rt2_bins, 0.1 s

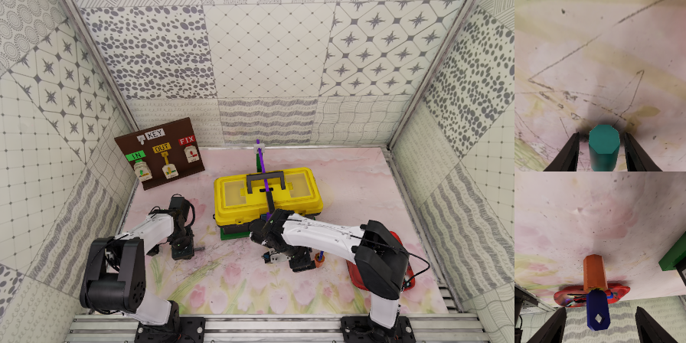R 193 -115 95, 14 -49 -86, 99 11 10, 67. L 236 293 15, 1 0 -100, 97 22 1, 43. Camera -107 29 895, 62 2 -78, 0 -100 -2

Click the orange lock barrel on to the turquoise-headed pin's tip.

0 128 128 128 128 128 128 74 128 128 136 128 129 128 135
